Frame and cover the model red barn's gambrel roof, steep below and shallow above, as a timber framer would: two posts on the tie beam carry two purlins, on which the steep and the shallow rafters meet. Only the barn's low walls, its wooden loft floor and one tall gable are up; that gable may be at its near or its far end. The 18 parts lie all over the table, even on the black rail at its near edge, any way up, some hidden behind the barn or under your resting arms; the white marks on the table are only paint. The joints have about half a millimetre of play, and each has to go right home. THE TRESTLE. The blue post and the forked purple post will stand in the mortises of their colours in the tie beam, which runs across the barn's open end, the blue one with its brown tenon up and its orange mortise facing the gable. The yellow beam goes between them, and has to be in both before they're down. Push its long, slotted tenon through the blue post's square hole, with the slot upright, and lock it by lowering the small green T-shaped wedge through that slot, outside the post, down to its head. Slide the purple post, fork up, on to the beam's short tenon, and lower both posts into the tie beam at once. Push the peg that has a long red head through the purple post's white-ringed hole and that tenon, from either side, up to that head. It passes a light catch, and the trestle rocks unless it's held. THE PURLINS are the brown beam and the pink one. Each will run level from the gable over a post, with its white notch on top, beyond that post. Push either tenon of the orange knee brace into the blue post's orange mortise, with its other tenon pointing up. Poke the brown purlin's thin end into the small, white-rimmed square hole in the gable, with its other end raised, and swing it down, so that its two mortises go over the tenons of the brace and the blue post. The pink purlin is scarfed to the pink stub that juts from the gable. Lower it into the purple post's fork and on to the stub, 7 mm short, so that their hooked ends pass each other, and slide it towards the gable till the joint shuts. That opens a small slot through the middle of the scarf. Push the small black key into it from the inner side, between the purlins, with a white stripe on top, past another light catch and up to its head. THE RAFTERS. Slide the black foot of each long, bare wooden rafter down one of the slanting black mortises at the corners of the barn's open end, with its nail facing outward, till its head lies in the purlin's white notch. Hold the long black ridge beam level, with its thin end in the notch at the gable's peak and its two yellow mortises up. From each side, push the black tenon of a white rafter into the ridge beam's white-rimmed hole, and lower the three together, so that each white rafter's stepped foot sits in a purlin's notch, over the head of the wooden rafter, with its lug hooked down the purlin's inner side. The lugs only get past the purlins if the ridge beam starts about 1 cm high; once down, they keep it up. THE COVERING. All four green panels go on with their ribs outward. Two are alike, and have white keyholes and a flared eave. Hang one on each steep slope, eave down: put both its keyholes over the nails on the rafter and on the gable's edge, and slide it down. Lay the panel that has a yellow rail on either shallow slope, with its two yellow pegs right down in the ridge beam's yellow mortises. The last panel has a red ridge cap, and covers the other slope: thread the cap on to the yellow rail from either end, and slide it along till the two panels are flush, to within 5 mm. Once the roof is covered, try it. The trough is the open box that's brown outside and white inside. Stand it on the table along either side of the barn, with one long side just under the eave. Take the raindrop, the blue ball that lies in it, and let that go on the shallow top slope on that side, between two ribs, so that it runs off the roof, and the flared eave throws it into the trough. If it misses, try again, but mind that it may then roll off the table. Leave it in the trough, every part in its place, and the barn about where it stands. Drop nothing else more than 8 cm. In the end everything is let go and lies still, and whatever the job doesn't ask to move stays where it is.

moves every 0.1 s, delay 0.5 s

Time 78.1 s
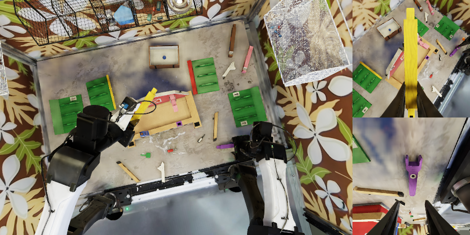C585 R564704236474597497513500401048 L464650262540581543580492441020

L499499501
hold
hold
hold
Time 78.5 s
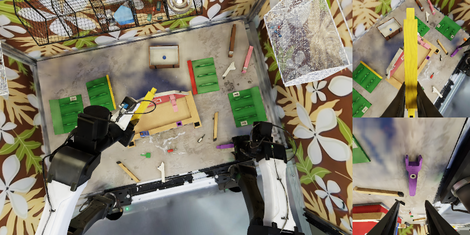C585 R564704236474597497513500401048 L463651262539581544581492442020

hold
hold
hold
R499508499
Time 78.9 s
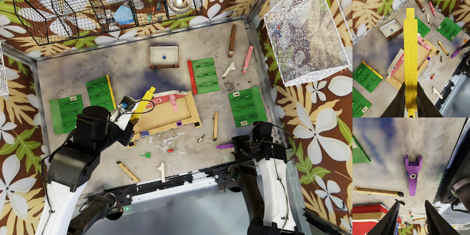C585 R564704236474597497513500401048 L463650262539581545582493443020

R497517499
R496522499500501501500
R497521503
R498516507503502500500
R498509509504501500500
R498507508503501500500
R498507507503501500500
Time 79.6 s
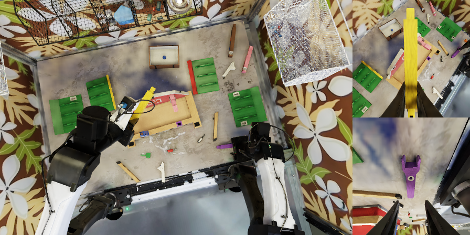C585 R564707234474596494513498401048 L463650262539581545582493443020

R498509504
R497509504
R497508505
R497508505
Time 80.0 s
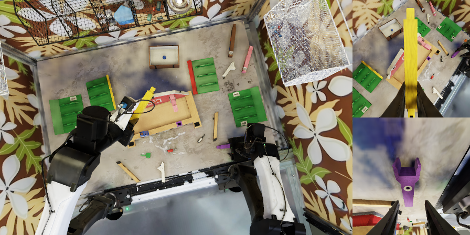C585 R563712234474596494513498401048 L463650262539581545582493443020

R499505505
R499502504
R500500504
R499499503
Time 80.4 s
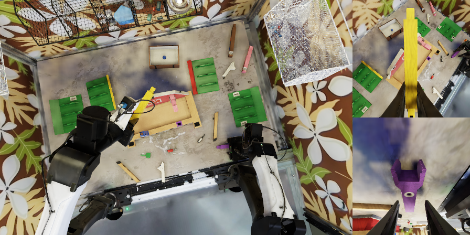C585 R562715234474596495513498401048 L463650262539581545582493443020

R499500503
R499499502
R499499502
hold
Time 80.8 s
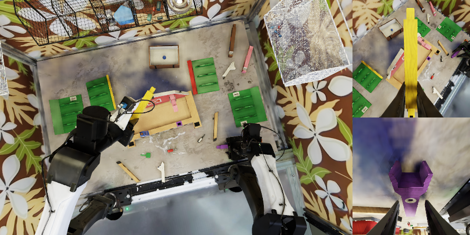C585 R562717234474597495513499401048 L463650262539581545582493443020

hold
R500500501500500500460
R500500501500500500460
R500500501500500500473
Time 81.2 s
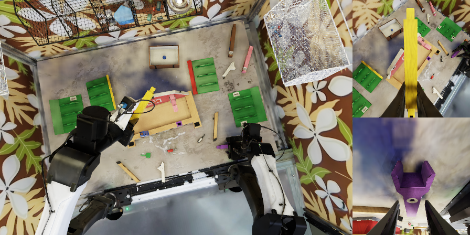C585 R562717235474596496512499401048 L463650262539581545582493443020

R500500500500500500484
R501500500500500500484
R501500500500500500484
hold
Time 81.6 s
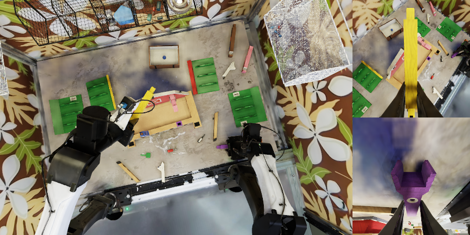C585 R561717235474596496512499401022 L463650262539581545582493443020

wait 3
L511503495500502500490
L523507490499504501490
L534510485499506502490
L541510484500507502490
L534509489501505502490
L532511492501504502490
L534512493501504503490
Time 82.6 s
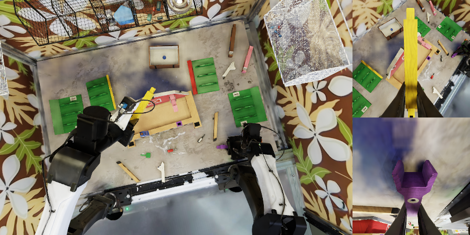C585 R561717235474596496512500401017 L464651261538581544581492442020

L537515492501505503490
L540520491500507504490
L539521492500508504490
L538521493500508504490
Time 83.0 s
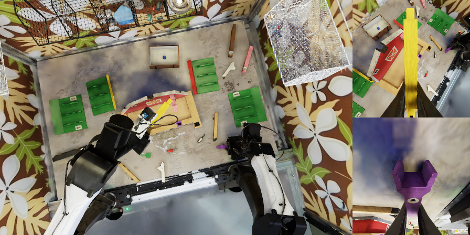C585 R561717235474596496512500401017 L475654255541583538575493435020

L536526495500512504490
L535529497501515505490
L527522501502513503490
L513526508501516504490
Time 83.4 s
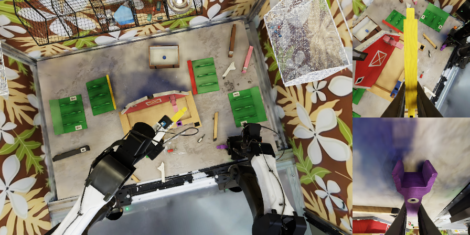C585 R562717235474596496512500401017 L487658250541585534570495428020

L500529515501519504490
L498524513501516503490
L489526516500516503490
L486524514500516503490
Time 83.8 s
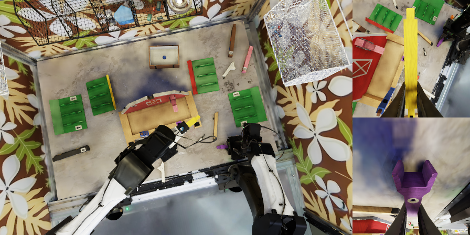C585 R562717235474596496512500401017 L497667246540588527561497421020

L484522516500516502490
L486522514499514502490
L489520508499513501490
L492518502499511501490
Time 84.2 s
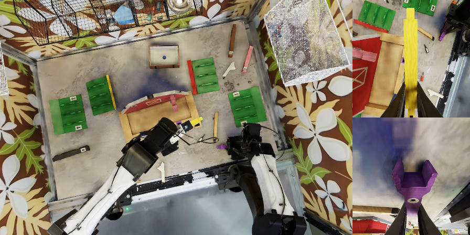C585 R562717235474596496512500401017 L496674249539589522550499413020

L493516500499509500490
L495513501499507500490
L496511502499506499490
L496509503499505499490
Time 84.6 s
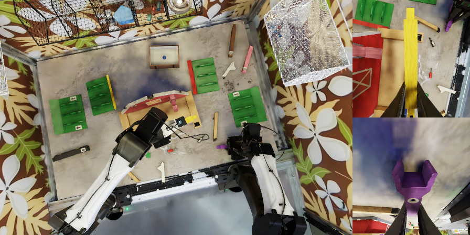C585 R562717235474596496512500401017 L490678255539590518540501408020

L497510502499504499490
L497508500499503499490
L497507498499503499490
L498505499499503499490
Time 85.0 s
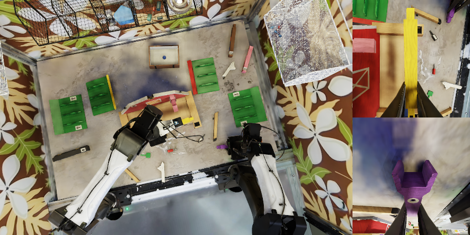C585 R562717235474596496512500401017 L487682255538591515534501406020

hold
hold
L503500500
L503500499
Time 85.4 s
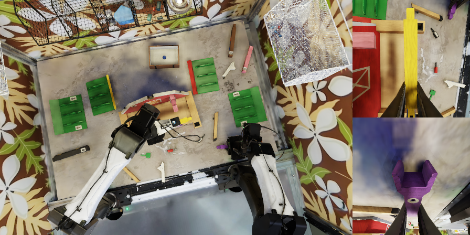C585 R562717235474596496512500401017 L485684255538591514532501405020

L502500500
hold
hold
hold
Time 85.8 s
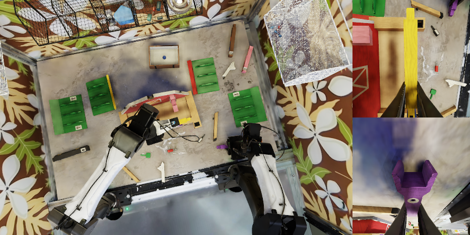C585 R562717235474596496512500401017 L484685255538592513531501405020

hold
hold
L497501499
L495502498
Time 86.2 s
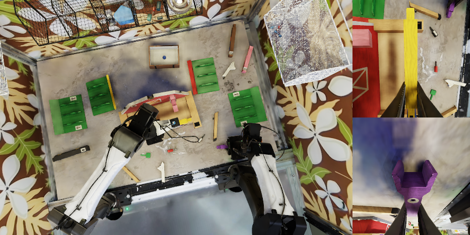C585 R562717235474596496512500401017 L484684255540591513530500405020

L493502497
L491501496
L494497497
L497494498
L498491499
L498491499
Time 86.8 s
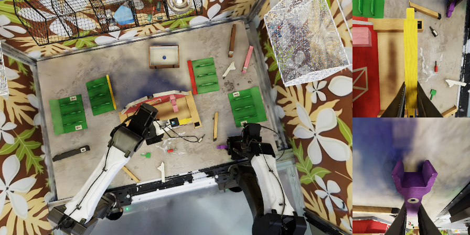C585 R561717235474596496512500401017 L484685255540591512530500405020

L498491499
L498491499
L498492499
L498496498
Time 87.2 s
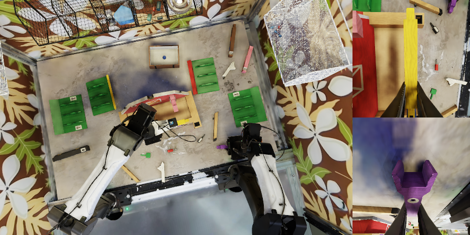C585 R562717235474596496512500401017 L482687254539591511530498405020

L499500498
L499503498
L500502499
L500502499
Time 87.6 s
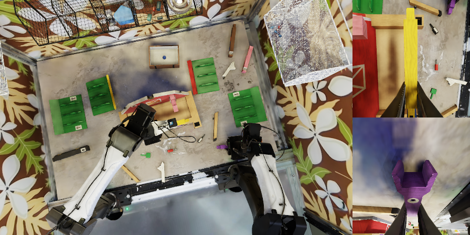C585 R562717235474596496512500401017 L482686254540591512530500405020

L500502499
hold
hold
hold
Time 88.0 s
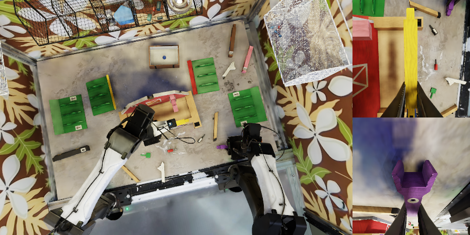C585 R562717235474596496512500401017 L482685254540591513530500405020

L497502499
L495503498
L492503498
L490503497
L489504497
L489504496
L489504496
L488504496
L489504496
L489504496
